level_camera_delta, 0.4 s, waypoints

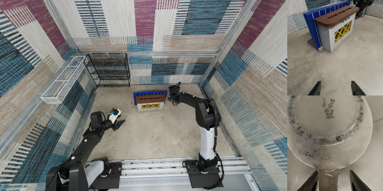R 280 764 575, 23 81 54, 93 -3 -36, 50. L -168 668 333, 65 45 60, 68 1 -74, 51. Camera 799, -1 77 63, 100 1 0

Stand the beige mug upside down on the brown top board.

R497489511504498502458 L500500500500500500499
